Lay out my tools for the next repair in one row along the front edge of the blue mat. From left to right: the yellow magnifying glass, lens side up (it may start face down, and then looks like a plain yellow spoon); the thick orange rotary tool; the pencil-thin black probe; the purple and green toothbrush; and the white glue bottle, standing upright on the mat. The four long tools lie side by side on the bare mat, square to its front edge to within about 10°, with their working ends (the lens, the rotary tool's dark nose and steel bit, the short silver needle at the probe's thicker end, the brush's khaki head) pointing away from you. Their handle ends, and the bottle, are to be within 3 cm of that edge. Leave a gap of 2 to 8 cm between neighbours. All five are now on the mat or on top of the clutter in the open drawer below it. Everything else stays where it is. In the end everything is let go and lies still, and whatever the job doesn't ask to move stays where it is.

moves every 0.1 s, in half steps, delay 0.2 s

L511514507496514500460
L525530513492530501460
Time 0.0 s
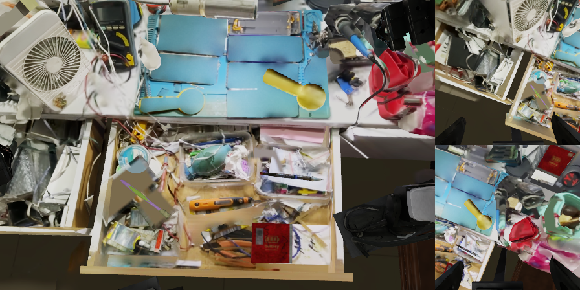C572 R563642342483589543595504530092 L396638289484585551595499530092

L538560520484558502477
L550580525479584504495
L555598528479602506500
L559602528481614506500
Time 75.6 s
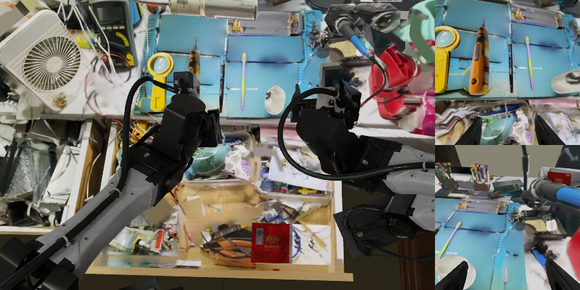C572 R535685338497536593600499504083 L477691327520568570598480492055

done
